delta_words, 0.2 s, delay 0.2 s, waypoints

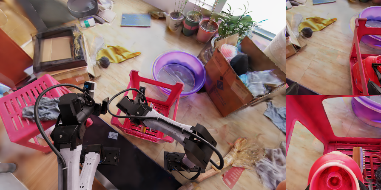R -10 764 315, 5 75 66, 97 12 -20, 53. L -194 617 284, 23 54 81, 96 -1 -27, 91. Camera 1001, 2 90 43, 100 -2 0

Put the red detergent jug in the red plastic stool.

R right 10 down 23 near 1 cw 1 tipright 4 close 42 L right 0 tipaway 0 open 1
